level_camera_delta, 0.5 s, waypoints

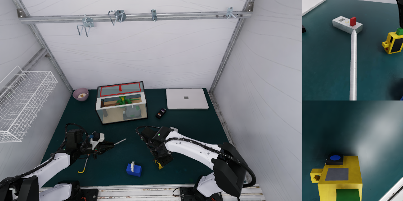R 37 765 273, 0 100 0, 53 0 -85, 0. L -225 731 339, 93 26 25, 26 0 -96, 16. Camera 856, -1 74 67, 100 2 0

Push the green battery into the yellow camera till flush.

R498514500500500501500 L500500500500500500484
